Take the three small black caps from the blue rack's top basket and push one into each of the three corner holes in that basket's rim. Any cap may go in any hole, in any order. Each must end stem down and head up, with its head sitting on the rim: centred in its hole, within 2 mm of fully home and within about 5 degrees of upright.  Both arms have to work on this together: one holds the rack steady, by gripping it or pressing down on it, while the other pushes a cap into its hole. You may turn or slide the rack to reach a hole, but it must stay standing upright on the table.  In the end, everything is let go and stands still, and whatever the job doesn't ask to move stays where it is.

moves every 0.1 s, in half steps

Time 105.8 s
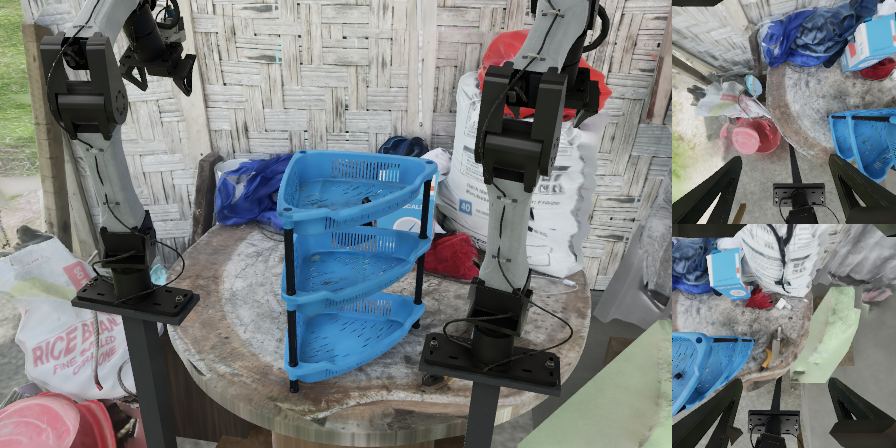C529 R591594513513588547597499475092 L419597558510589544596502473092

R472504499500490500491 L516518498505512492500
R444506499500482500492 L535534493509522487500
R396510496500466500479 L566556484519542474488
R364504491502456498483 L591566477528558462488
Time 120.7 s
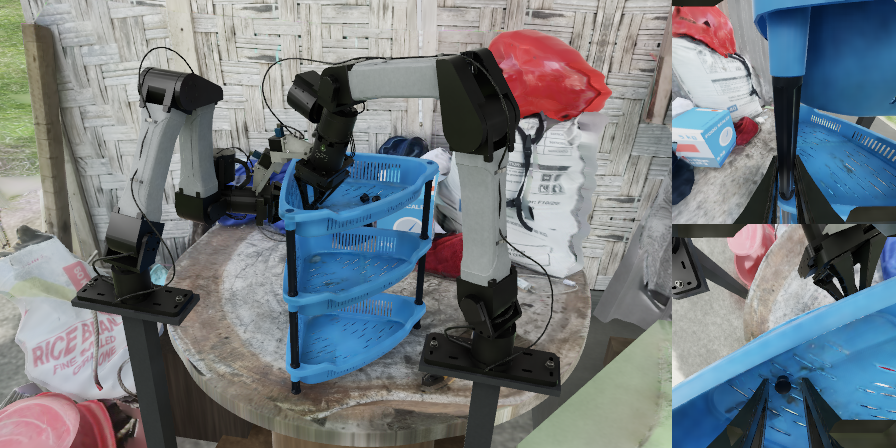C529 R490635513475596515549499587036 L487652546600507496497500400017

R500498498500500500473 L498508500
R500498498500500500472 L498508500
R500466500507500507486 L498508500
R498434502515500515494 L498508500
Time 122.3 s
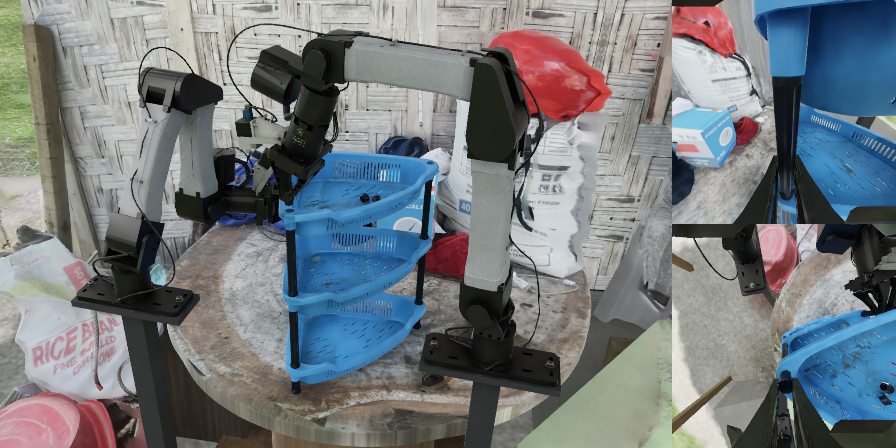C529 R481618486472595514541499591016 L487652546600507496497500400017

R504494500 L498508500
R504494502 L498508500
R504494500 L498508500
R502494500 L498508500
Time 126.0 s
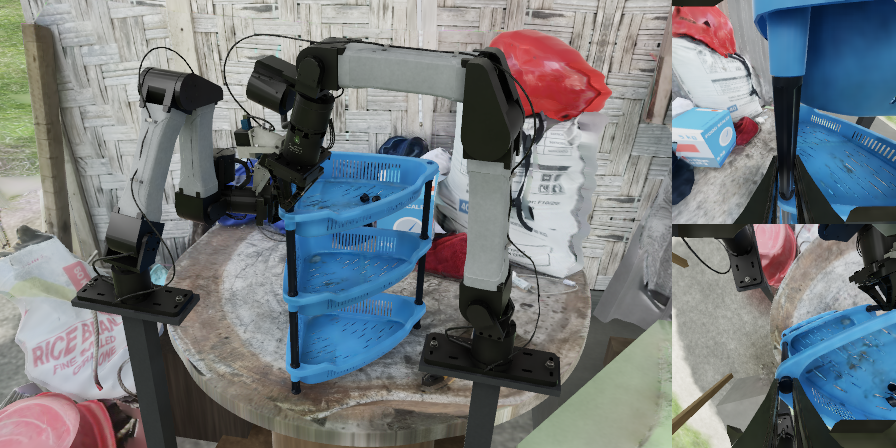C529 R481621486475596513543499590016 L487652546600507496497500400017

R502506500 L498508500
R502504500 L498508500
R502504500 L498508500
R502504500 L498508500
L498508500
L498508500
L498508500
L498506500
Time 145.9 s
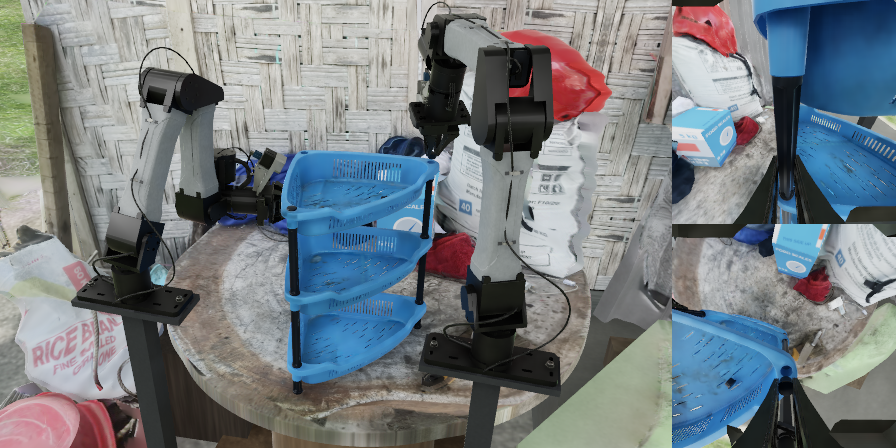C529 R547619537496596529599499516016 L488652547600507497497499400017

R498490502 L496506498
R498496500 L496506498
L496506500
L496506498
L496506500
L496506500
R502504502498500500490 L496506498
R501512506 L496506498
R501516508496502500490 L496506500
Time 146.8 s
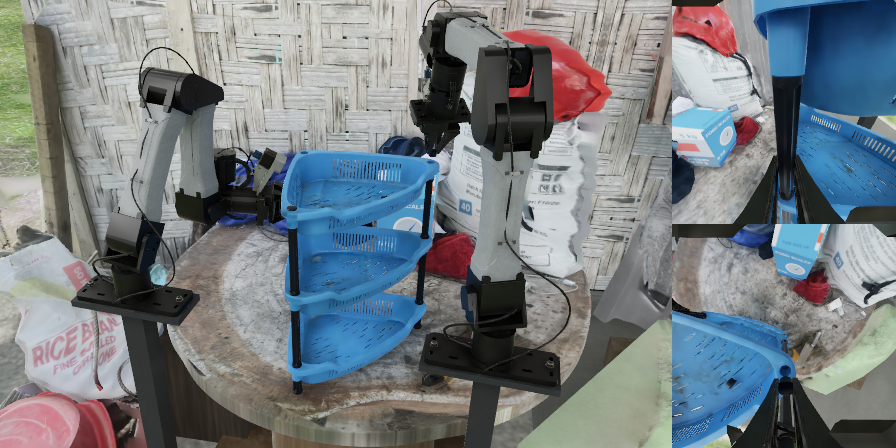C529 R547618537496595530599499516016 L488652547600507497497499400017

R499522508494500499490 L496506498
R497526508492500499490 L496506500
R497530508490500499490 L496506498
R497534508490500499490 L496506498
R497534506490500499490 L496506500
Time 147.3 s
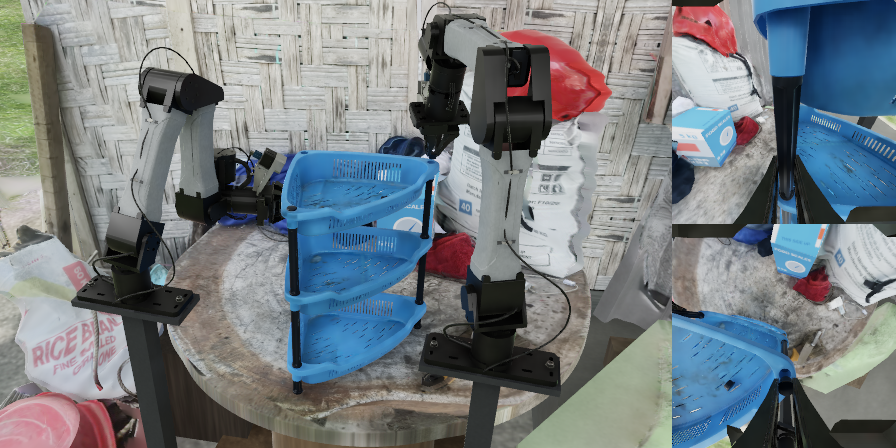C529 R547619537497596528599499516016 L488652547600507497497499400017

R498530504490500499490 L496506500
R498528504492500499490 L496506498
R498526504492500499490 L496506498
R498524504492500499490 L496506498
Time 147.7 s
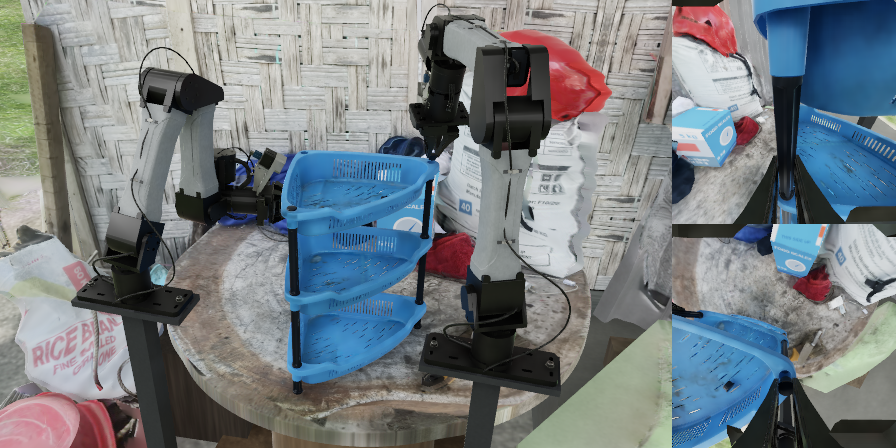C529 R547620537497596528599499516016 L488652547600507497497499400017

R498524504492500499490 L496506498
R498524504492500499490 L496506500
R498518502 L496506498
R500510500 L496506500
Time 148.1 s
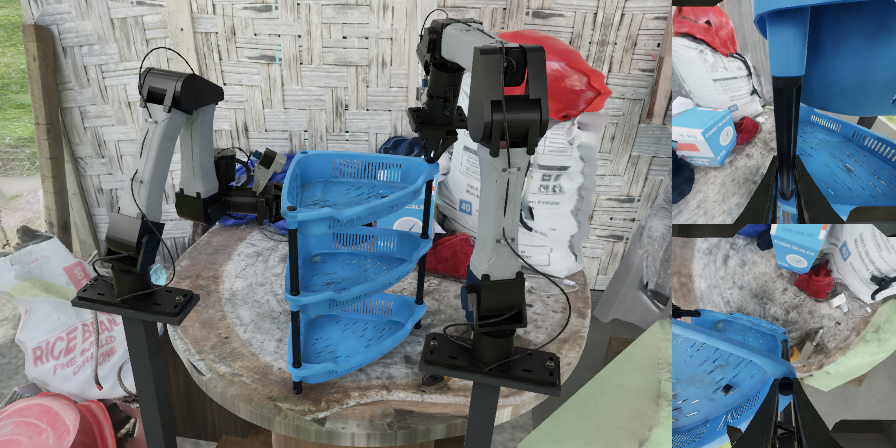C529 R547622538497597525599499516016 L488652547600507497497499400017

R500506500 L496506498
R500506500 L496506500
R500506500 L496506500
R500506500 L496506498
R500506500 L496506498
R500506500 L496506500
R500504500 L496506498
R500506498 L496506500
R500504500 L496506498
R501468494512500501514 L496506498
R503432490524500502510 L496506498
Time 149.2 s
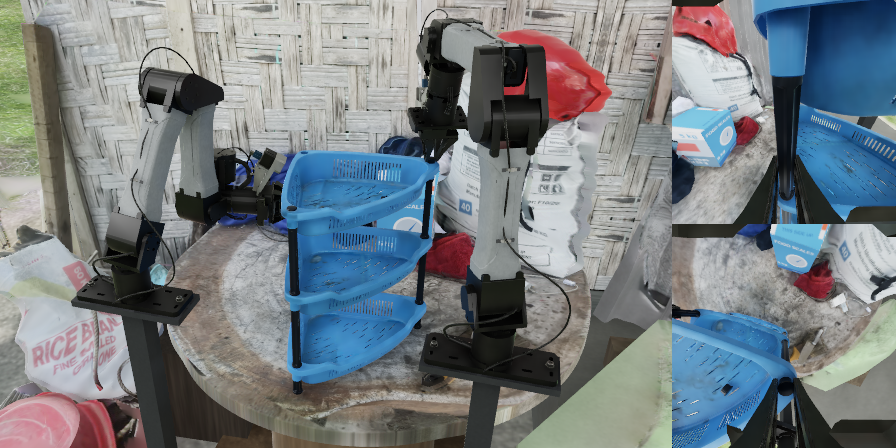C529 R547622538497597525599499516022 L488652547600507497497499400017

R503428488524500504507 L496506500
R501426486526500504500 L496506498
R501440490522500504500 L496506498
R501454492516500502500 L496506498
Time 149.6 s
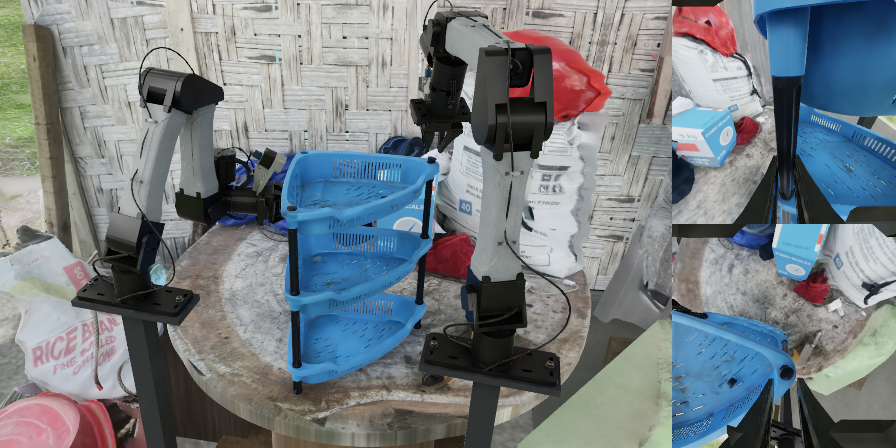C529 R547617537496595530599499516026 L488652547600507497497499400017

R501462494514500501500 L496506500
R500462496514500501500 L496506500
R500484502506500501473 L496506498
R499504508500500500473 L496506498
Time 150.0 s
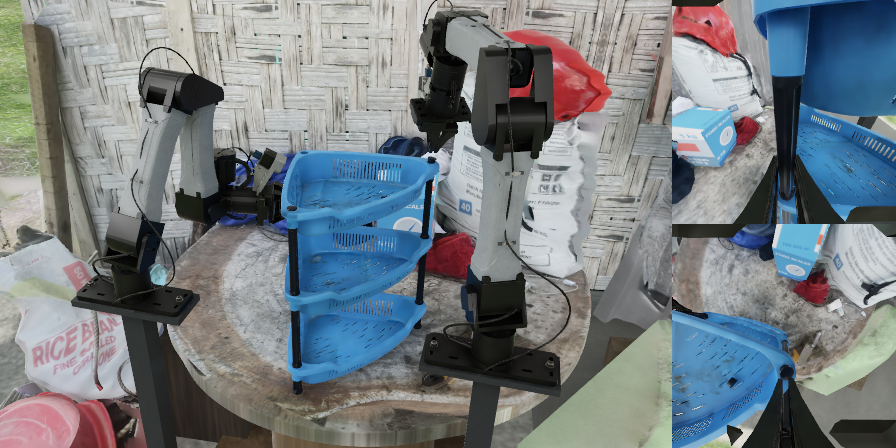C529 R547617537496595530599499516004 L488652547600507497497499400017

R499516510496500500492 L496506500
R497528512492500499500 L496506500
R499526512492500499500 L496506498
R499518508 L496506498
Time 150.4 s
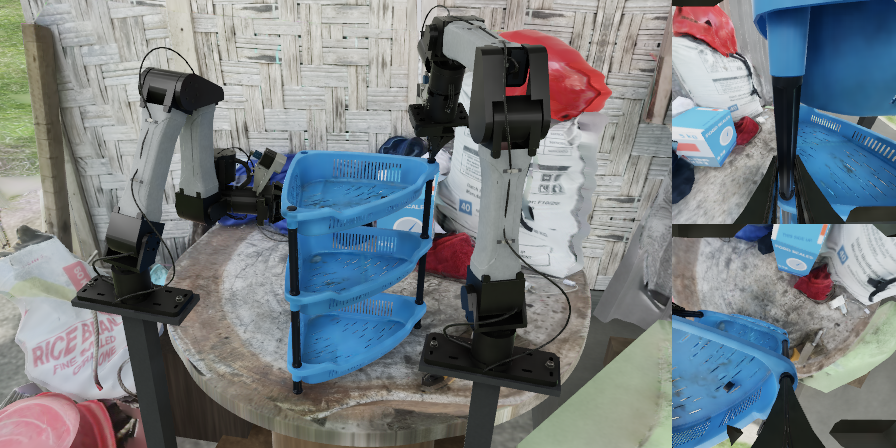C529 R547621538496596527599500516000 L488652547600507497497499400017

R499516506496500500500 L496506500
R499522506494500497500 L496506498
R499522506494500497500 L496506498
R502520504494500497500 L496506498
R502512502 L496506500
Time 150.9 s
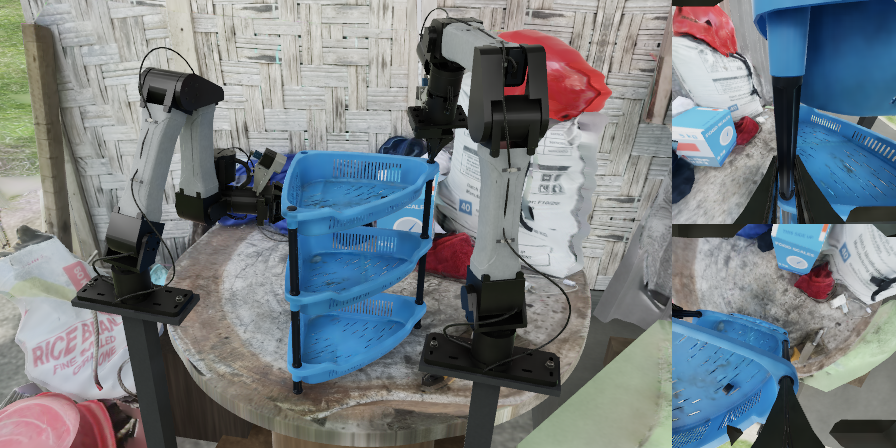C529 R546622538496597526599500516000 L488652547600507497497499400017

R500512502 L496506498
R502512502 L496506498
R502512502 L496506498
R500512502 L496506498
R502512502 L496506498
R502482504506500501500 L496506498
R500454504516500502500 L496506498
R473456483518480502519 L496506498
R447460463518460504519 L496506498
R427484443516444504522 L496506498
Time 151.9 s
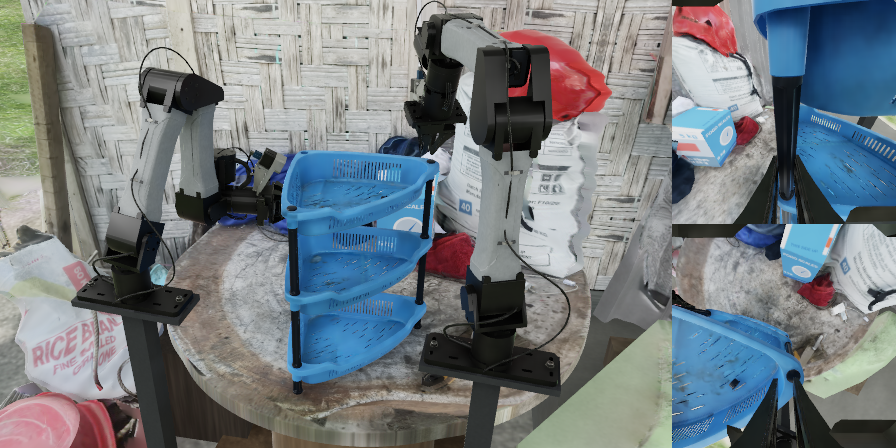C529 R543618536493595532597499525020 L488652547600507497497499400017

R418514432510436501510 L496506498
R415552427506430501505 L496506498
R413574425506428501500 L496506498
R432562433504440500500 L496506498
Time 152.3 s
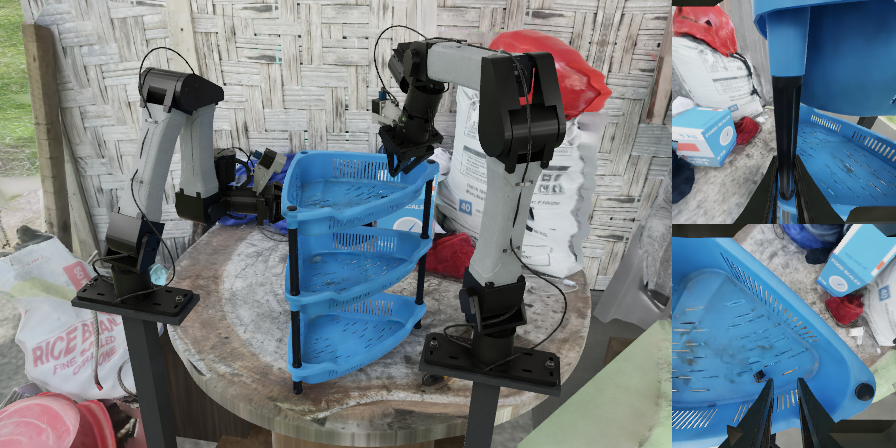C529 R529627527482593531583497555027 L488652547600507497497499400017

R453542445502454500500 L496506498
R475514467504472502500 L496506498
R486502479504482502500 L496506498
R491494485504490502500 L496506498
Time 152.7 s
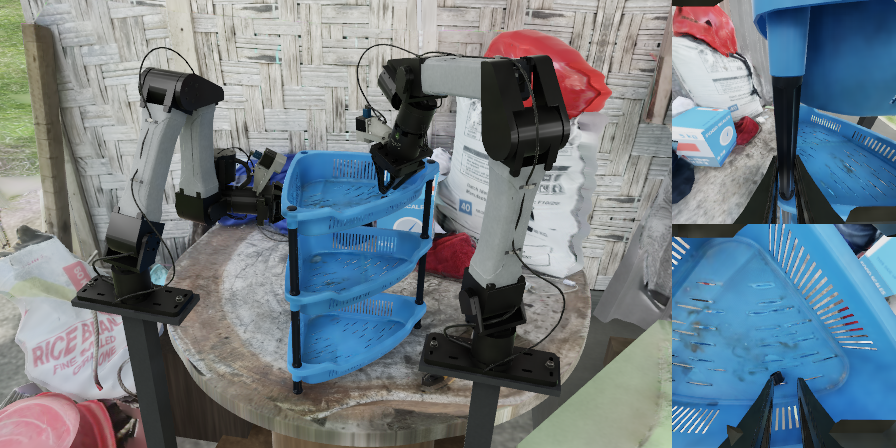C529 R525631523479594528576497565027 L488652547600507497497499400017

R493494487504492504500 L496506498
R493494487504492504500 L496506498
R493494485504494504500 L496506498
R495494489 L496506500
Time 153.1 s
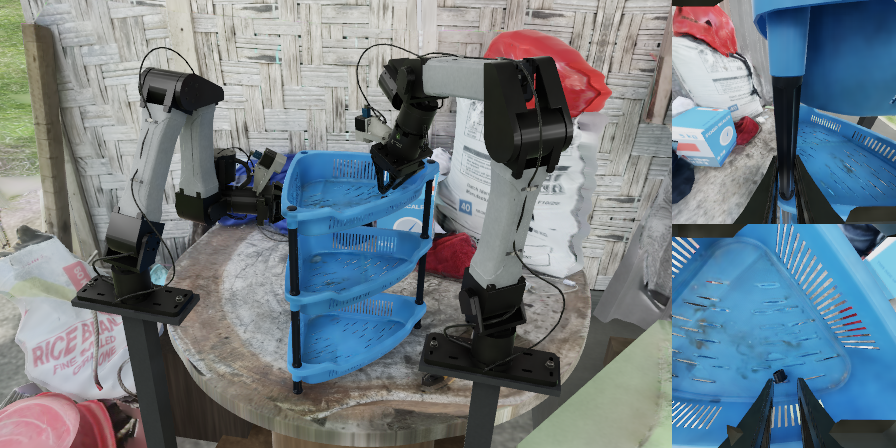C529 R524631522477593529574497567027 L488652547600507497497499400017

R497498494 L496506498
L496506498
L496506498
L496506498
